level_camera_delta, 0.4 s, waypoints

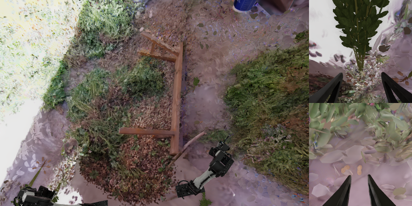R 526 1486 257, 16 96 23, 85 -2 -53, 37. L -813 1461 -43, 6 99 13, -96 2 29, 85. Camera 1520, 0 89 45, 100 0 0

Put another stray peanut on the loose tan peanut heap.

R497507495497499504501 L500500500500500500499
